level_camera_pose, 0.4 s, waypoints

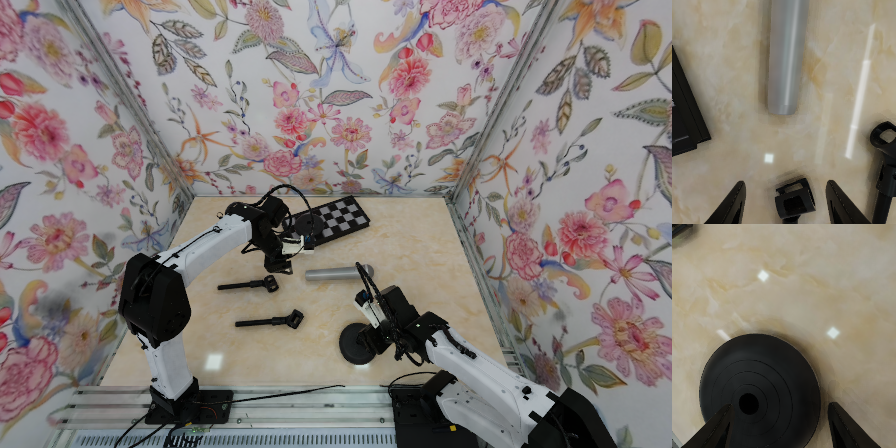R 92 752 225, -42 88 22, 74 19 65, 62. L -145 686 409, 31 95 3, 11 0 -99, 58. Camera 796, 0 77 64, 100 0 0
R523688306458588522574519565062 L464672352531595503511500401058

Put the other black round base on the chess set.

R523692306457587523574519565062 L431671346506600499516498401059
